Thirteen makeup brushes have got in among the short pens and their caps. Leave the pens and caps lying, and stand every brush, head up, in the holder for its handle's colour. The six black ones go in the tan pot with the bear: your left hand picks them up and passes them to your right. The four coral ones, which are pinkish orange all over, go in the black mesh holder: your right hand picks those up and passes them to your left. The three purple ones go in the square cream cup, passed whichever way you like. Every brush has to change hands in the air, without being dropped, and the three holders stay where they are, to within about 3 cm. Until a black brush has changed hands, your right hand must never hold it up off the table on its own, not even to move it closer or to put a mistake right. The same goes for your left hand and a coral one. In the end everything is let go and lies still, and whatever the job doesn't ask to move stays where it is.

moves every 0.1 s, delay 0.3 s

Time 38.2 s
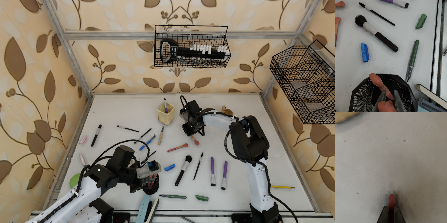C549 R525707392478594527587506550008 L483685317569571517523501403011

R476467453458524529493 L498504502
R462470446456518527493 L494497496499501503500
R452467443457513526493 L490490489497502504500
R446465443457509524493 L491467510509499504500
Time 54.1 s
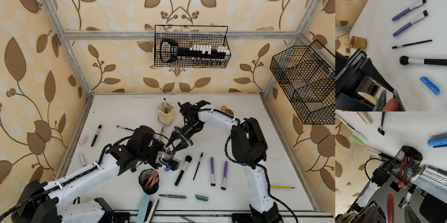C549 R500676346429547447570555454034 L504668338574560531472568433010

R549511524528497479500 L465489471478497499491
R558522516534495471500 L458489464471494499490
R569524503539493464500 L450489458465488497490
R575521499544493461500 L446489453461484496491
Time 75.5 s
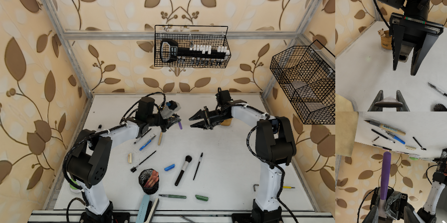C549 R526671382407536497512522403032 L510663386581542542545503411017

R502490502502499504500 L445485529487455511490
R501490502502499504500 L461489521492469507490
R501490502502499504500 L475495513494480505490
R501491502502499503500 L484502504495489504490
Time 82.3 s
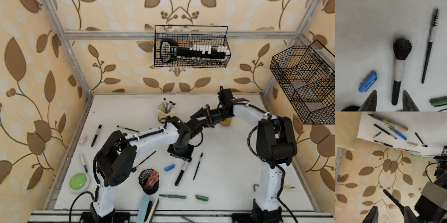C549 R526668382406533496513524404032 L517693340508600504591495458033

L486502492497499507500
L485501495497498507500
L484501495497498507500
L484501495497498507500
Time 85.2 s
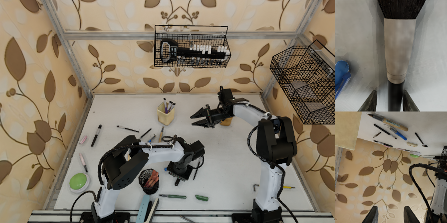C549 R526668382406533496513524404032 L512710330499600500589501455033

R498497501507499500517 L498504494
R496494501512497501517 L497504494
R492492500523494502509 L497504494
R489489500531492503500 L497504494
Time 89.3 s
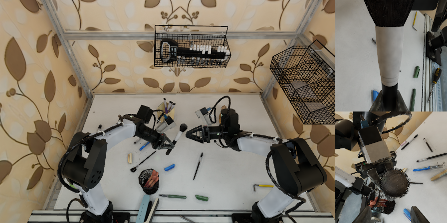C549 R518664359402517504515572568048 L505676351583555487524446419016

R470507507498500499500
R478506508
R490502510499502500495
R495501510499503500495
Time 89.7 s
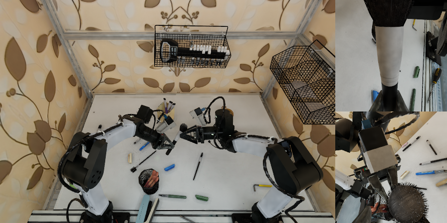C549 R509665358401517503514571569048 L505676351583555487524446419016

R497502510499502500491
R497502509499502500494
R497502509499502500491
R497501508499501501494
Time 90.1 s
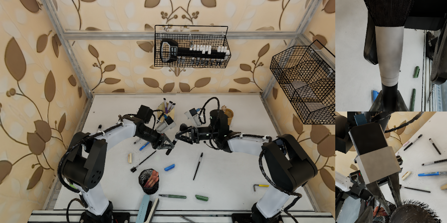C549 R507665359402517503515571569042 L505676351583555487524446419016

R497501506500501501464
R498500504500501501467
R498497499501499501483 L499502501
R498497499501499501483
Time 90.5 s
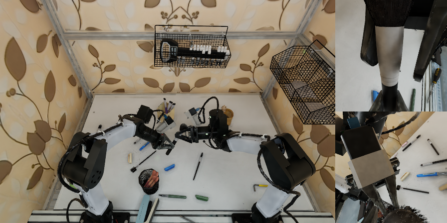C549 R507666361402518505517572567019 L505676351583554487523445420016

R498497499501499501483
R498497499
R498497499 L498502498499500501519
R499497499 L497502496498501501519
R503500496499499499490 L489499491497502503516
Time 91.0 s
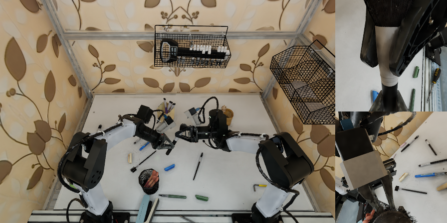C549 R507666361402518505516572567019 L505676351583555487524446420015

R511507493496499497490 L482495486496503503500
R522510505494508493490 L466496498495498508500
R530510517492516489490 L455496512495493512500
R545513531489527482490 L440504521493486521500
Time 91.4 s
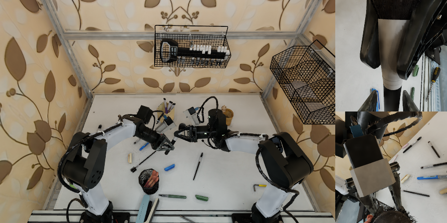C549 R506665360401516504514572568019 L503677349581556485525444421033

R555519540487536476490 L430516521489482528500
R570518546487544469490 L413528522485478534500
R584516548487549465490 L400534525482475537500
R598509544489551461490 L389532527483473537500
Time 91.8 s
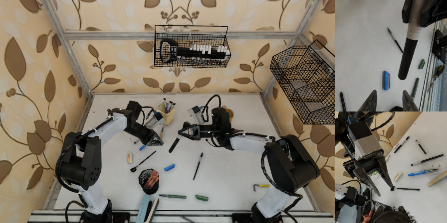C549 R514666367406528520534574558019 L487676358573568495545447428033

R607505538490552458490 L385529525484473537500
R612504529489550455490 L384526521485475536500
R615505521488548454490 L384524520485476535500
R609499514490543457490 L390522517488479531500
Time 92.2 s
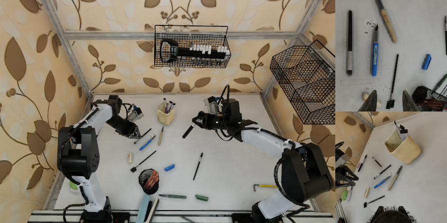C549 R535664384436554555575561527019 L454685372546589504579461453033

R602498510490539460490 L396520515490480527500
R583501505490531466490 L415515510492484522500
R569501503491525472490 L431511509494487517500
R551503499493518480490 L455508503495492511500
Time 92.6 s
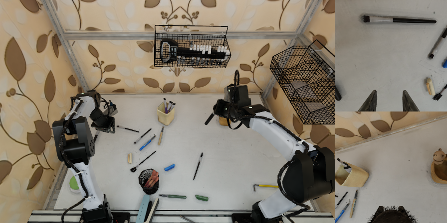C549 R561657395485569571594531489019 L418692382515599505597487478033

R538503498495513486490 L472506500496495507500
R528505495495508490490 L487504496496498503500
R523505494495506492490 L494503495496498501500
R521506493495505493490 L496503494496499501500
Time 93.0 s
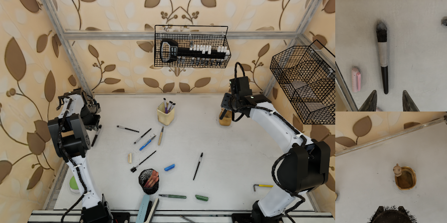C549 R573654399510571570595514472019 L400694387500600504599500490033

R520507493495505493490 L497504494496499500500
R519508493495505494490 L498504493496499500500
R519507494495504494490 L498504493496499500500
R515506495496504495490 L498503494496499500500
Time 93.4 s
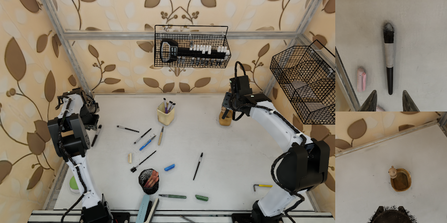C549 R574654399512571570595513470019 L399694387499600505599501490033

R510504496497502496490 L499502496
R504502498 L499501498
hold
hold
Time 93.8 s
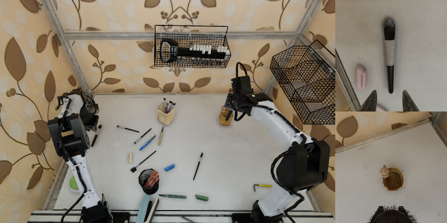C549 R578656397518572567594507467019 L398695386499600501600501491033

hold
hold
R501498511503499500490 L496506509506500502500
R503496521506498500490 L492512518511499504500
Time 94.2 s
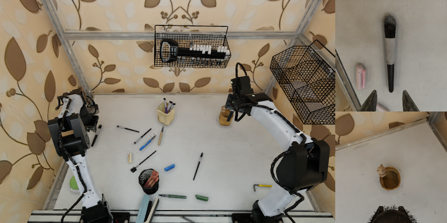C549 R579656397519573566594506467019 L398695385499600501600501491033

R511500538507499499490 L495529502506498502500
R518503550508500499490 L500539485501498500500
R518505550508501500490 L501530484
R514505544507500502490 L500514492502499501500
R503506531507498504490 L498501504505500502500
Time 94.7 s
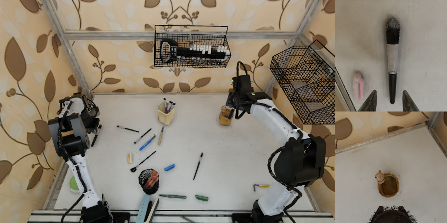C549 R583657405522571567594504465019 L398705384499600501600501492033

R494506524507496506490 L500504501503500501500
R491523515504496508490 L501504500
R492542510500496509490 L501504500
R495558504495497508490 L501504500
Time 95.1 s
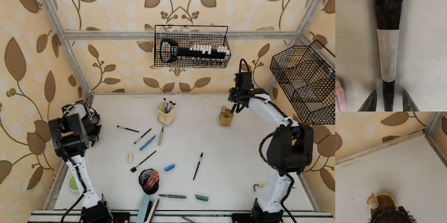C549 R589662416524568569593505463019 L398710380500600498600500493033

R496564500493497508490 L500504500
R496549498494498507490 L501504500
R495532498497498506490 L501504500
R494515500500499505490 L502504497499500499467
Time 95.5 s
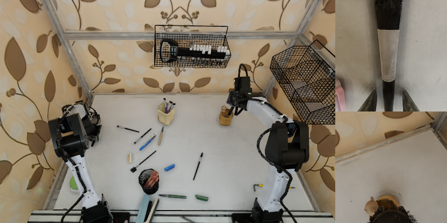C549 R589675417520572566593507464019 L398710380500600499600500493033

R494509500501499504490 L503504493497500499467
R494509499500499504490 L504495491496500498486
R494510498500499504490 L507487488495500496489
R494510497500499504523 L515471493497501494489
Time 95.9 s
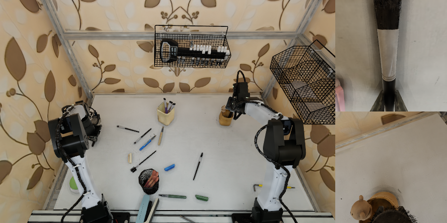C549 R589681417518574564593508464019 L398710380500600501600500493012

R494510497500499504523 L523456498500502492489
R495508497499499503519 L539452507506504487490
R496503499 L553453512511505483490
R494488494 L578458510512509477490
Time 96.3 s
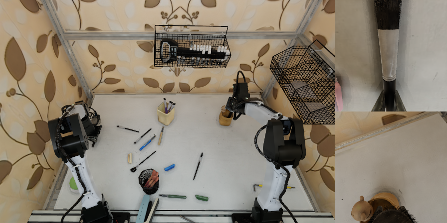C549 R589683417517575564593509464039 L400708379502600497600498493012

R492475487499498501500 L595465506512512472490
R480462482499492505500 L608470499510514468490
R468446479501486509500 L612470497511516465490
R445444475503476517506 L613465497513517464490
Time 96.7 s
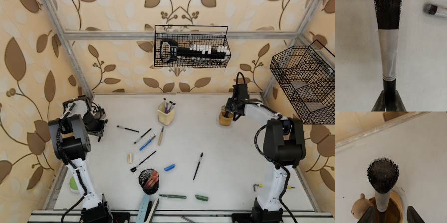C549 R588684416515576563593511464040 L417699381518598505597483486012

R426450471504467523506 L613460496515518463490
R409460459503457528500 L613455493516520462490
R399472446501450532500 L612452490516521460490
R395474435501445535500 L608450484515523460490
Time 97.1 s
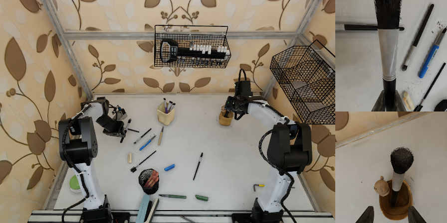C549 R577671411494575566595525480045 L450695378547588505584457468012

R395468430504443537500 L604449480515525460490
R405471430504446536500 L592455477513524464490
R414476432503449535500 L582461476511523467490
R432480440503458529500 L564463478509520473490
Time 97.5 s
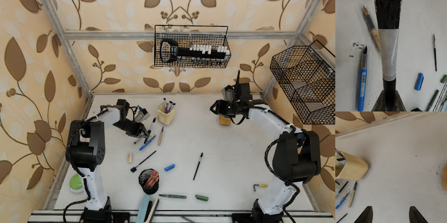C549 R549668395443566549581555520045 L482689372573568499558438447012

R446483447502465524500 L552463480509517477490
R464490462501476516500 L535469485506513482490
R476495473500483511500 L524473488505510486490
R487499483499489506500 L515477491503507489490
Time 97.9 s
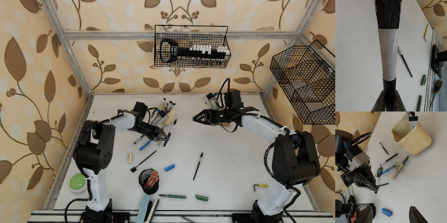C549 R527664378412544519548574547045 L503683365585551488531433433012

R492500488499493504500 L511480494502505491490
R494500490499494502500 L509481494502505492490
R495499491499495502500 L509482494502505492490
R495500491499495502500 L509482493502505493490
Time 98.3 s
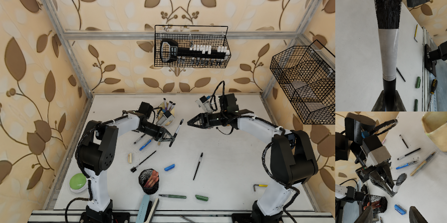C549 R523663373408538509537577552045 L507681363587547486524433430012

R495500491499496502500 L509482493502505493490
R496501492499496501500 L507483495502504493490
R497501494 L505485497502503495490
R499502496 L502488500502501496490
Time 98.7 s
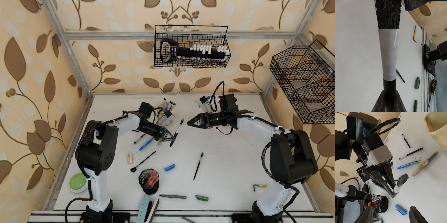C549 R522663373407536508535577553045 L508680363588545484522432430012

R500501498 L501490501503501498490
L501492502
L501495502
hold
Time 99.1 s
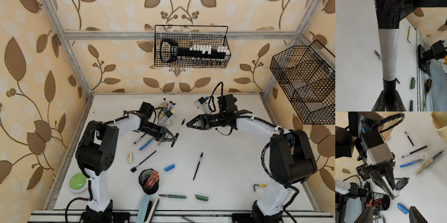C549 R521663371407536505533578554045 L509678361590541482517432429012

L499502499
L499503499
L499503499
L499503499
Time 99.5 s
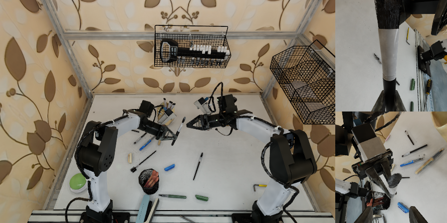C549 R521664371407536505533578553045 L509676362590540483516433427012

L499502499
L500502500
L500502500
hold
L500502500
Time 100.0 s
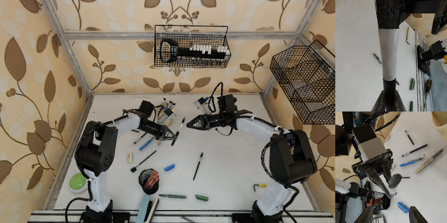C549 R521664371407536505533578553045 L509676362590541483516433427012

R494499508502503500500 L500502500
R488498515503505501500 L499502500
R478504514503504500500 L499502500
R471511511501502499500
R476513508
R483509508501502499500
R494501510503503499495
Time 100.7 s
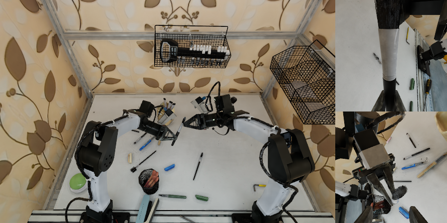C549 R515665371406535504532578553045 L509676362590541483516433427012

R498498511503503500495
R499498510503503500490
R499498510503503499493
R499498509503503499491
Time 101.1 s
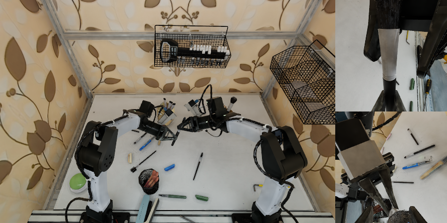C549 R511667371407536502532579552041 L509676362590541483516433427012

R499498509503503499494
R499499507502503500468
R499499504501502500471
R499498501501500501488
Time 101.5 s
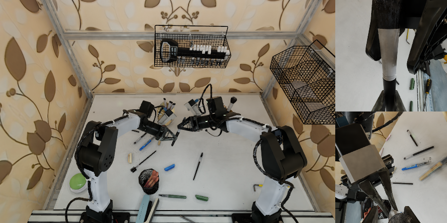C549 R511667372407536504533578553030 L509676362590541483517433428012

R499498501502500501488
R499498501502500500488
R499498501
R499498501 L499501498498500500519
R499498501 L498502496498501500519
R504496498 L491500493496501501516
R510495495499500498490 L485498491495502502500
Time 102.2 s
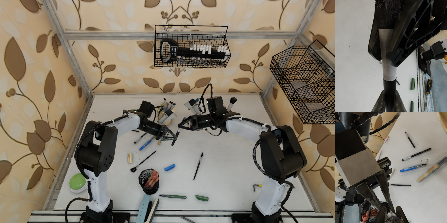C549 R511667373407537506534578553013 L509676362590541483517433427014

R520496502498506494490 L472499501487494510500
R529497509498512491490 L461500513480486517500
R541496518499520485490 L454504527473475525500
R549496524500526480490 L451513530465468532500
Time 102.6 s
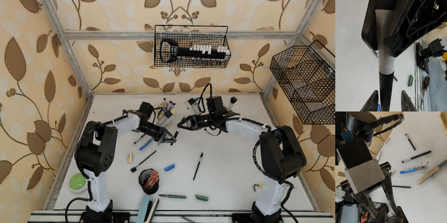C549 R511668373407537506535577554013 L506677359588543480519429432030

R561496528500532474490 L451522528460462535500
R570495530501537471490 L450528527457458536500
R580491530502540469490 L448531525458454535500
R587489528503541468490 L445531525460451535500
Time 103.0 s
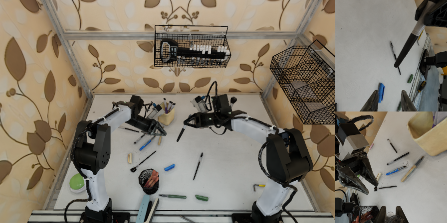C549 R521667381418551526557569545013 L492676370579561491553426459030

R590485525503542467490 L443528525464449534500
R592483521504542467490 L442526524467447534500
R591486517503541467490 L441525523471445534500
R590489514502540468490 L440525521474444533500
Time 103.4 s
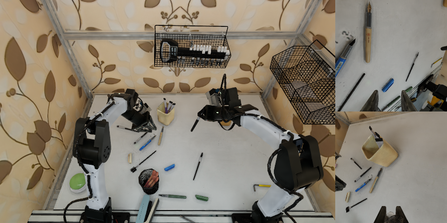C549 R542664392451568555587545521013 L478682379558582497581443513030

R583486511502536471490 L438524520478443532500
R575486509502532474490 L437523519482442532500
R560492506500526479490 L442521518486447529500
R550497503499522483490 L448520518490452526500
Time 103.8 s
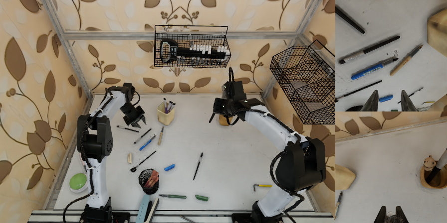C549 R563658399494571570598519490013 L463686389531595502573475563030

R536499500498516488490 L461518513493466519500
R527499499498511492490 L472516508495477513500
R521500497498508494490 L481513501495486508500
R517501496498506496490 L487510499495491506500
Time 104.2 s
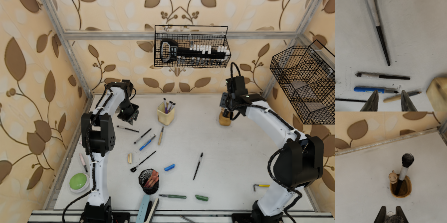C549 R575655403519568571596504471013 L450690397507600504541493591030

R516503495497505497490 L489509498495494505500
R515503495497505497490 L490509497495496504500
R514503495497505497490 L491510495495497504500
R514503495497505497490 L491510495495497503500
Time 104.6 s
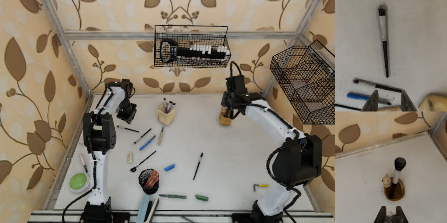C549 R576655403522567571595502469013 L447691399503600504533495594030

R512503496498504498490 L492509496496498503500
R508502497498502499490 L494506498497499502500
R503501498 L497502499
hold
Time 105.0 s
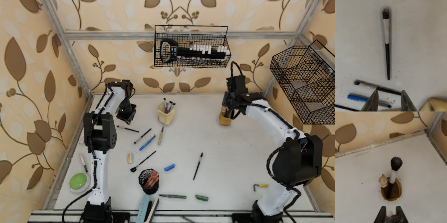C549 R579655402526567570594500466013 L446693398501600501531499595030

hold
hold
hold
R500500509501498500490 L504509511505499499500
